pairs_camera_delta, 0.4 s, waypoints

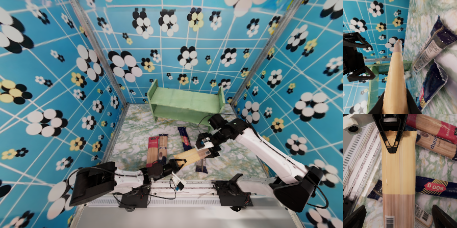R 178 205 588, -50 65 57, -35 -75 56, 92. L 75 289 607, 91 -23 34, -11 67 73, 22. Camera 794, -1 -64 -77

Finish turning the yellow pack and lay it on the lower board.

R: position x=+8 y=+6 z=-8 rotation rx=-4.7 ry=-0.4 rz=+0.1 grip=+1 | L: position x=+2 y=-23 z=-31 rotation rx=+3.3 ry=+6.9 rz=-4.0 grip=-22
